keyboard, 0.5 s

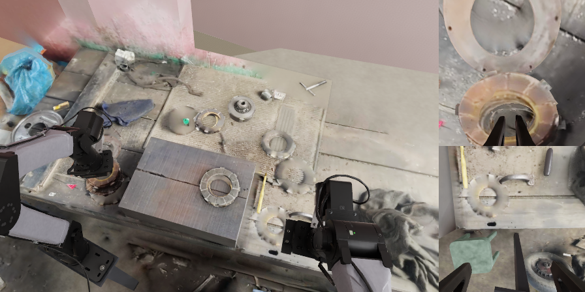R 202 686 168, 6 97 23, 97 0 -24, 91. L -354 834 418, -2 99 14, 99 0 15, 14. Camera 861, 0 85 52, 100 0 0

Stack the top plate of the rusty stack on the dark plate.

L> z3
